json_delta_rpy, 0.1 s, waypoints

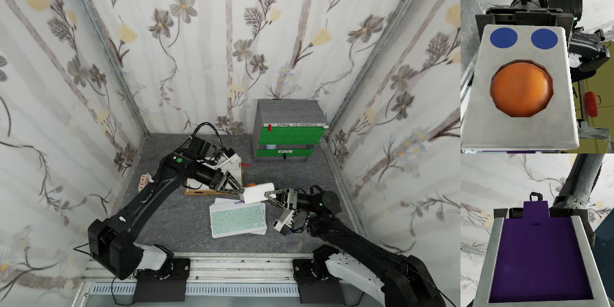R 176 -64 310, 9 98 19, -46 -13 88, 75. L 177 29 333, -33 -91 -25, -43 -9 90, 95. Camera -107 61 878, 63 -1 -78, 0 -100 2

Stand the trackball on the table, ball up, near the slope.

{"right": {"position": {"x": -0.2, "y": 0.1, "z": 0.8}, "rotation": {"roll": 0.3, "pitch": -0.6, "yaw": 0.0}, "grip": 0.36}, "left": {"position": {"x": 3.5, "y": -23.4, "z": -6.7}, "rotation": {"roll": 0.3, "pitch": -1.8, "yaw": 2.5}}}
